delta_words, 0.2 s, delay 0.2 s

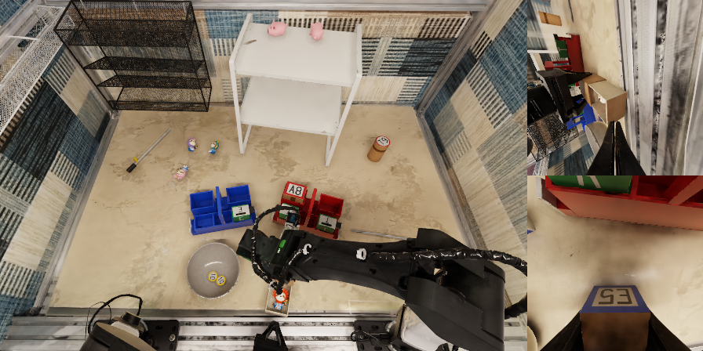R 49 719 172, 6 97 25, 98 0 -22, 57. L 17 695 18, 18 62 76, -13 78 -61, 0. Camera 744, -1 86 52, 100 1 0

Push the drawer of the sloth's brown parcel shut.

R close 9 L right 10 down 26 away 21 cw 1 tipright 1
